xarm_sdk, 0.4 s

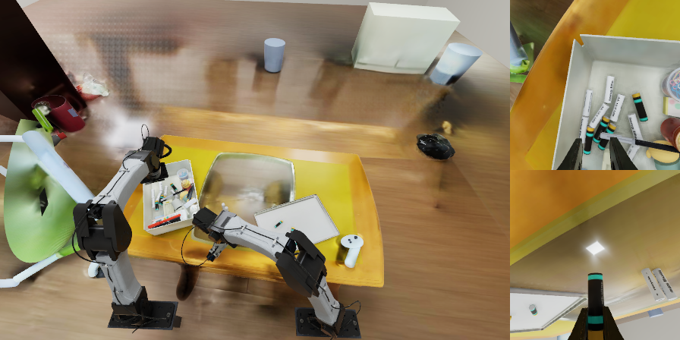R 276 29 74, 42 -11 -90, 53 84 15, 13. L 463 378 145, 33 38 -87, 49 -85 -18, 25. Camera -54 -48 887, 62 0 -79, 3 -100 2
right.set_servo_cartesian([275.8, 29.3, 74.4, 170.7, 24.4, 143.9])
right.set_gripper_position(122)
left.set_servo_cartesian([462.8, 377.9, 145.1, -168.1, -27.7, 24.6])
left.set_gripper_position(226)

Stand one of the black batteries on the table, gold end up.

right.set_servo_cartesian([280.9, 67.8, 50.2, 181.1, 38.6, 162.9])
right.set_gripper_position(0)
left.set_servo_cartesian([462.8, 378.0, 145.1, -168.1, -27.7, 24.6])
left.set_gripper_position(220)
